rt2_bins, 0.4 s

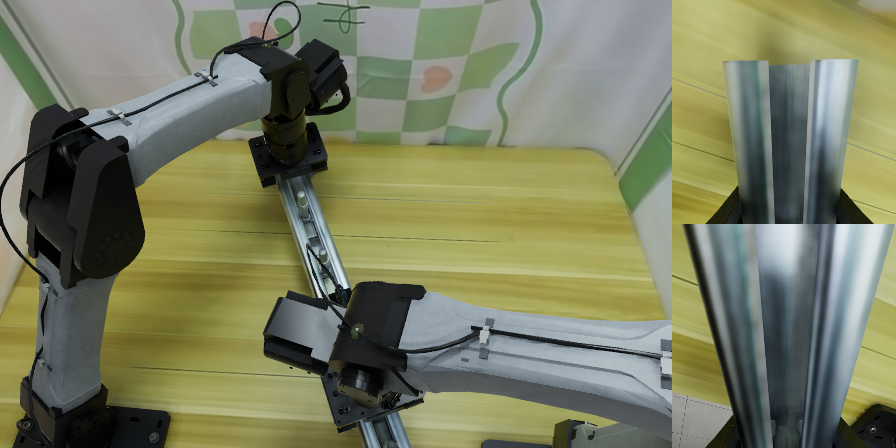R 61 -60 84, -2 -2 -100, 40 -92 1, 53. L 386 81 85, 14 5 -99, 40 -92 1, 53. Camera -52 -44 695, 50 7 -86, 9 -100 -3

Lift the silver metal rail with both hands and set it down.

0 104 152 125 127 133 86 221 122 96 126 130 127 87 221
